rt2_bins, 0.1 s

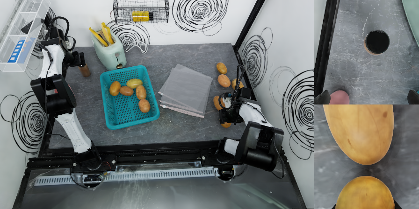R 189 -357 33, 23 2 -97, -1 -100 -2, 55. L 479 423 168, 41 9 -91, 20 -98 0, 91. Camera -198 27 901, 49 -3 -87, -5 -100 1

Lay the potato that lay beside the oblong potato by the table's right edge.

0 128 128 128 128 128 128 204 128 128 128 128 128 128 0
